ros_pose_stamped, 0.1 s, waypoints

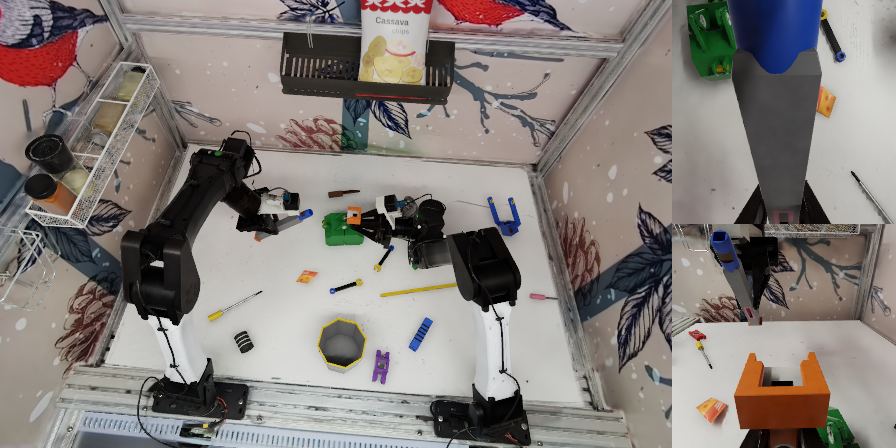R 422 -7 117, 1 100 1, 100 -1 -1, 16. L 369 189 155, 0 -45 -89, -100 -1 0, 18. Camera -92 14 935, 53 3 -85, 8 -100 1
right_pose: {position: {x: 0.4220, y: -0.0070, z: 0.1166}, orientation: {x: -0.504, y: -0.491, z: -0.501, w: 0.504}}
right_gripper: {position: 0.0158}
left_pose: {position: {x: 0.3688, y: 0.1886, z: 0.1554}, orientation: {x: 0.689, y: -0.686, z: 0.165, w: 0.163}}
left_gripper: {position: 0.0179}

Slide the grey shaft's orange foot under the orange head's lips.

right_pose: {position: {x: 0.4222, y: -0.0070, z: 0.1161}, orientation: {x: -0.502, y: -0.493, z: -0.502, w: 0.503}}
right_gripper: {position: 0.0000}
left_pose: {position: {x: 0.3899, y: 0.1268, z: 0.1949}, orientation: {x: 0.650, y: -0.649, z: 0.286, w: 0.273}}
left_gripper: {position: 0.0000}
